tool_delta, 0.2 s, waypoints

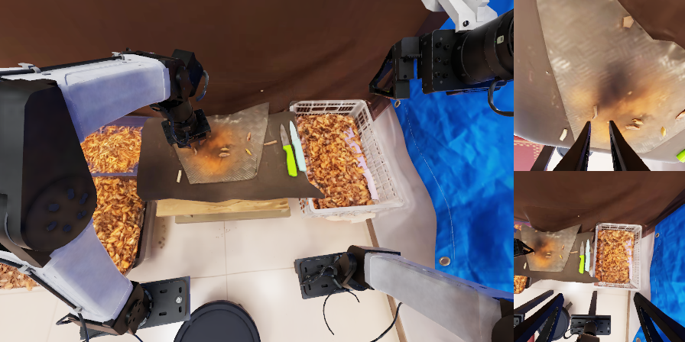R 245 218 250, -9 87 48, 99 1 16, 95. L -136 497 296, 1 100 7, 91 -4 42, 27. Camera 549, 7 91 40, 100 -7 0

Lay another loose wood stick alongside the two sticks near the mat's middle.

R500500500 L494492535506490503501
